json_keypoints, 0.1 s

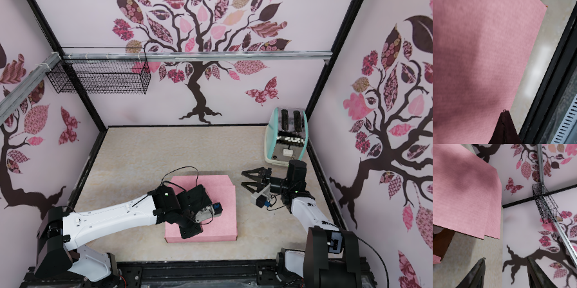R 273 -175 196, 33 94 -11, 33 0 94, 47. L 131 7 132, 12 -23 -97, -95 -30 -5, 0. Camera -143 -54 879, 65 -2 -76, -3 -100 0
{"right": {"points": [234.0, -287.8, 209.7, 262.0, -175.3, 164.1, 284.2, -175.2, 227.6]}, "left": {"points": [116.2, 34.5, 247.6, 121.4, 3.9, 131.3, 140.4, 10.0, 132.3]}}

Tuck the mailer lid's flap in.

{"right": {"points": [234.0, -286.8, 204.6, 261.2, -174.2, 158.6, 284.6, -174.2, 221.6]}, "left": {"points": [110.9, 38.7, 237.6, 108.3, 11.6, 120.3, 127.3, 17.8, 120.1]}}
